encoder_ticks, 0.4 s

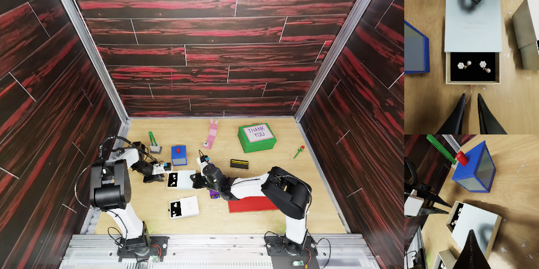R joints 55 111 53 27 -1 45, 285 110 60, 48 71 -51, 38 -69 -61, 0. L joints 8 103 61 -53 30 99, 291 263 35, 0 -50 -87, -100 -1 1, 24. Camera -123 50 883, 64 1 -77, 0 -100 -1
2672,3312,2653,2357,2036,2557,0,2134,3215,2740,1445,2388,3172,24

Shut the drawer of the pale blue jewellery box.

2677,3328,2639,2397,2040,2560,0,2110,3205,2703,1493,2389,3129,23
